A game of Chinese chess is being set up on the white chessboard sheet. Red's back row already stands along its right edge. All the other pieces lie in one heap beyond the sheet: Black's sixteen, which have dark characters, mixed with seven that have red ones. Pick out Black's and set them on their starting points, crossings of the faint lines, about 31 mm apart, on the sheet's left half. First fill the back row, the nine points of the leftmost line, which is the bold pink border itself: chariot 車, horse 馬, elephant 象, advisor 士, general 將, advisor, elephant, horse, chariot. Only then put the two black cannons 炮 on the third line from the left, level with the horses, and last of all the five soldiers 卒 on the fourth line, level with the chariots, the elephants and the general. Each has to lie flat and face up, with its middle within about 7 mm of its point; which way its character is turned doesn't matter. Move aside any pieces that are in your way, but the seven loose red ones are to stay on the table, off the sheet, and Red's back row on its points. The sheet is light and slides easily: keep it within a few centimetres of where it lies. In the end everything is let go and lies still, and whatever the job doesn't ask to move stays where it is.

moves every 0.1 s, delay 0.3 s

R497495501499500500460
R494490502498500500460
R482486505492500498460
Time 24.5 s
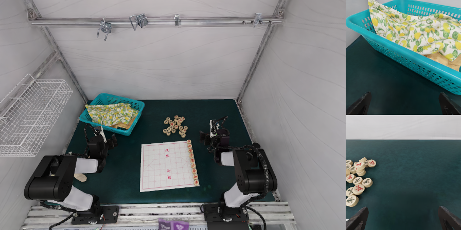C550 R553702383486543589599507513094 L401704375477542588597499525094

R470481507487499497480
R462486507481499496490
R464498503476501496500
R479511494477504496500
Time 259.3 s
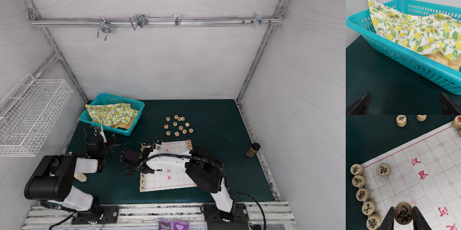C550 R478706341514580558593509465025 L401704375477542588597499526094

R504498473503501498500
R504500471503501498500
R505500476503500497500
R507503481503501497500
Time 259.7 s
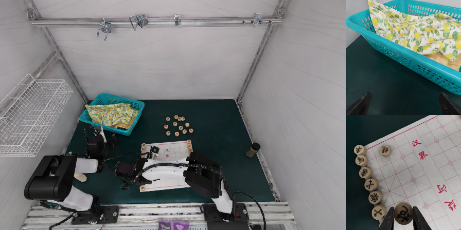C550 R475706331511580558594511467025 L401704375477542588597499526094

R509505486503502496500
R509507488503502495500
R509508488503501494500
R509506492503500495500
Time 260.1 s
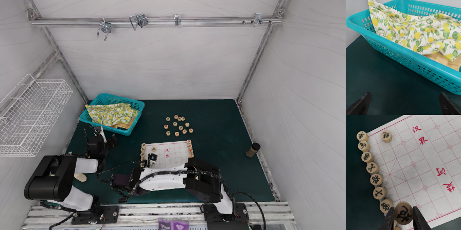C550 R472707322508581559593514467025 L401704375477542588597499526094

R510505497503501494500
R512506500502501494500
R512509500502501493500
R512510500502500492500
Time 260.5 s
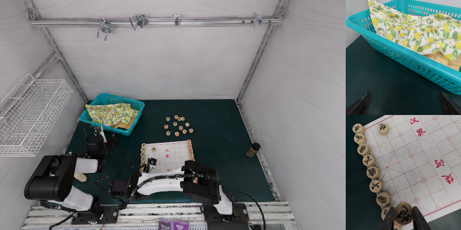C550 R472709318509581559594513467025 L401704375477542588597499526094

R512510500502500492500
R511507500502500493500
R510504500503499494500
R510501500503499495500
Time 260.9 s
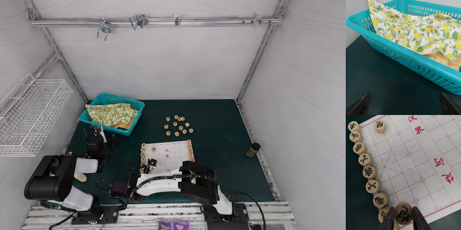C550 R472711318512580558594511466025 L401704375477542588597499526094

R510501500503499495500
R510501501503500495500
R511501501503500495500
R510501501502500495500
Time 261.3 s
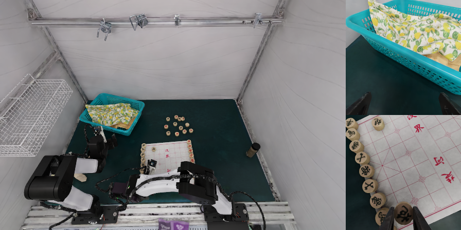C550 R472712318512580558594510466025 L401704375477542588597499526094

R508500501502500495500
R505499502501500497500
R502499501
hold
